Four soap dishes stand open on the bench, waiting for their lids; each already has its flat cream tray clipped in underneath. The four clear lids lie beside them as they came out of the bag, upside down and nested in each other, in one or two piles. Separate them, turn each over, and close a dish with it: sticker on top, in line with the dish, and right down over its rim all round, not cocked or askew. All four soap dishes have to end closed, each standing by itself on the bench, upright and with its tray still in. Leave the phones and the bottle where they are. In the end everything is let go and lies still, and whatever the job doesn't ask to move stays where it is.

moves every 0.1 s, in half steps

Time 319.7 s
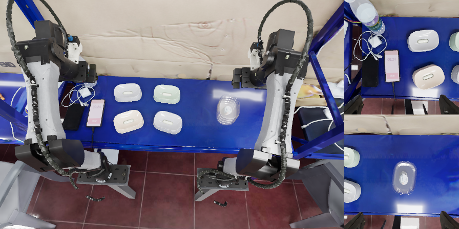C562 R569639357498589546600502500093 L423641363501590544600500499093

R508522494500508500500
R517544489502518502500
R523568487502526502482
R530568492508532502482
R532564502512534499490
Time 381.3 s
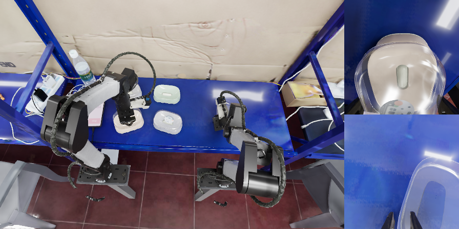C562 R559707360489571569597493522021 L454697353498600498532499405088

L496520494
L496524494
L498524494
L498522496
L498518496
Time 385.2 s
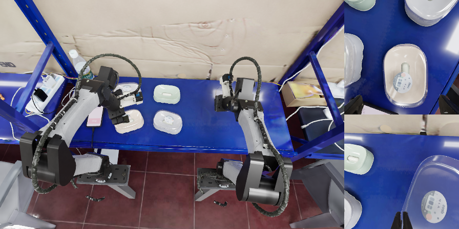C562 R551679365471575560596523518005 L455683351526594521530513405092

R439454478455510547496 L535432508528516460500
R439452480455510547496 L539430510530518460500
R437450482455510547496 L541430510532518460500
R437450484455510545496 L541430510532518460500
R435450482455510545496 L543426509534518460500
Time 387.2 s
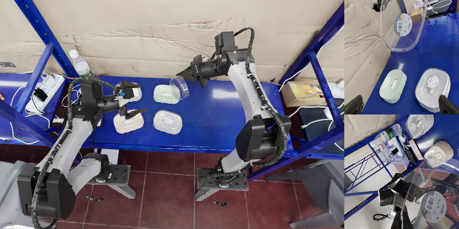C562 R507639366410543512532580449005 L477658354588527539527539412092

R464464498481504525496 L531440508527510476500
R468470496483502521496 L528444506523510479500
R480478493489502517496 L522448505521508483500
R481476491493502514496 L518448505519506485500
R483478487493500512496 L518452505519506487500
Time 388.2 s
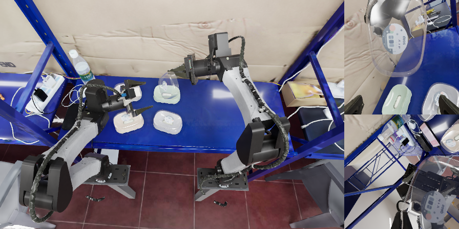C562 R500634366405531510517575436005 L482656356592513537529543414092

R495482490502500506496 L508456500516504493500
R495484488 L508460500514504493500
R497486486 L508464500512504493500
R497488486 L508466498510504495500
R497490488 L506472498508502496500
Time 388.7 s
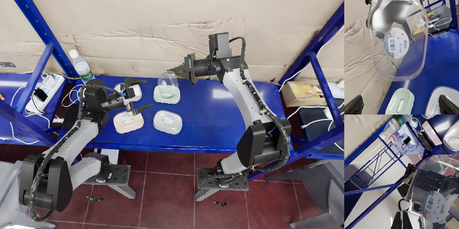C562 R499633365405529511516576437005 L483654356593510536529545415092

R498494494 L504476500506502498500
L502478500506500498500
L502482502
L500486500
L500490502
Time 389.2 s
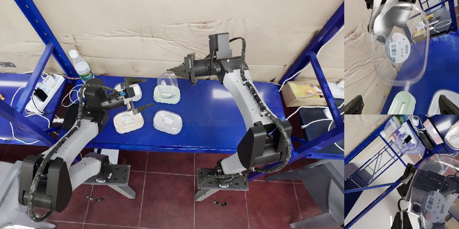C562 R499632364405528510516576437005 L483651356593508536529546416092

L498496502
hold
hold
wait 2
L513512511500502498500
L525520523498504496500
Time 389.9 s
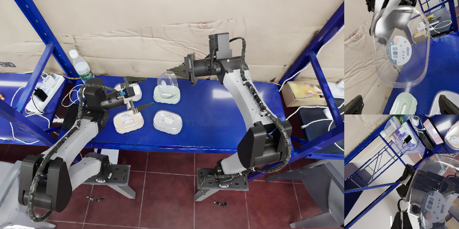C562 R499632364405528510516576437005 L484651356593507535528547416092

L536526528
L536524530
L535506524
L533496522506496498500
L529482514506494498500
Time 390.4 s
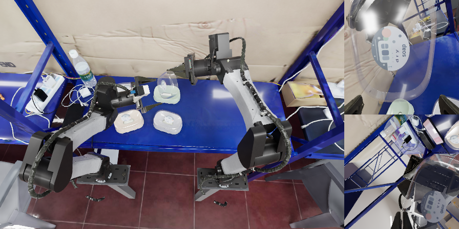C562 R499632364405528510516576437005 L492655359595507531525545414092

L525472509504494498500
L520464501502494500500
L520458495
L517458487
L515466487496494502500
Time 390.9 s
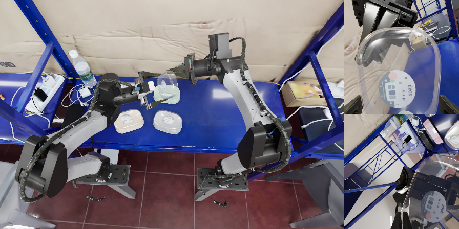C562 R499632364405528510516576437005 L497645358595504531526549416092

L512482493492494502500
L510490497490494503500
L504500504490494503500
L500506504492494502500
L498506504494494502500
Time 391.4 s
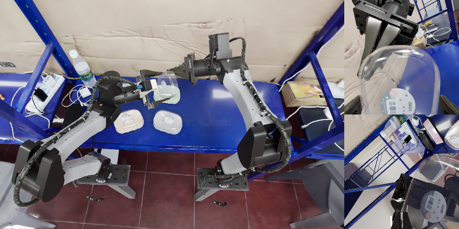C562 R499632364405528510516576437005 L499642357594505532526547416092

L498506504
L500504502
L500504502
hold
hold
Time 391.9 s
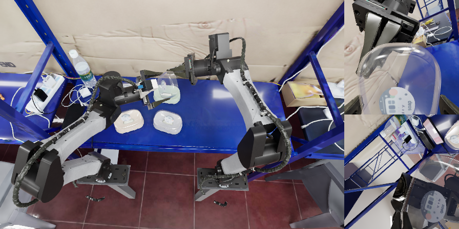C562 R499632364405528510516576437005 L499643357594506534527546415092

hold
hold
hold
L500500500502502500484
L500500500502502500484
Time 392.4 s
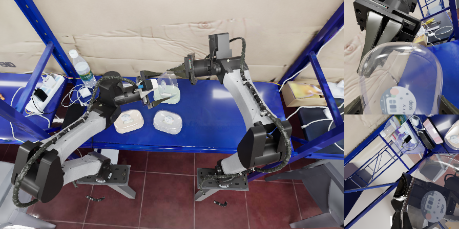C562 R499632364405528510516576437005 L498643357594507535528546416088

L500500500500502500488
L500500500500500500489
L500500500500502500489
R500500502500500500515
R500500500500500500515
R500500500500500500512
hold
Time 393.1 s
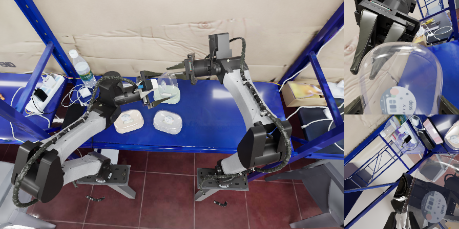C562 R499632364405528510516576437018 L499643357594507534527546415088

hold
hold
R506502504 L496498498
R514504507 L492498496
R533510516 L482494493
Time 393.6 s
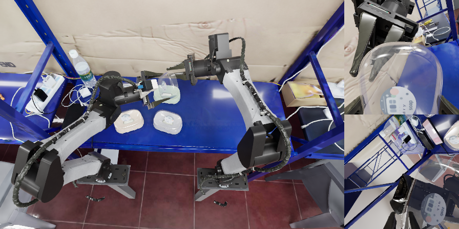C562 R499633365405529510517576437018 L499643356594507533526545415088

R547512523 L473492490
R547504521504500500511 L455494489498498508490
R535492508508498498511 L445502487495500516490
R522486493512498495517 L454528509488500529490
R521484491514500495512 L471550524482504537490
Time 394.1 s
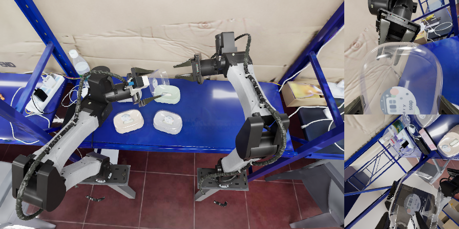C562 R506636368406531511518577439035 L490640358593513535526547415088

R526488494514502491517 L490578537477506543490
R530488494515504489512 L499598544471504550490
R530484494519506487517 L502602542471504552490
R532486494519508487512 L503596544475502554490
R532482492521508487517 L502592542477502553490
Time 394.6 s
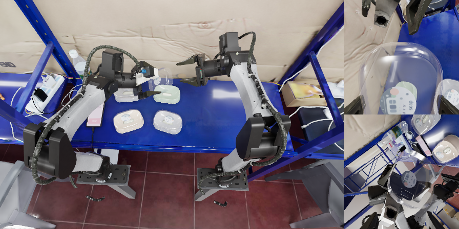C562 R510637368408536514522579443062 L492652370586542529512539409088

R531480490521508485512 L504594540477502555490
R531482488521508485517 L504594538475500556490
R531484490519508485512 L504594536475500558490
R531484490521508485517 L502596534475500558490
R531486490519508485512 L500596532475500558490
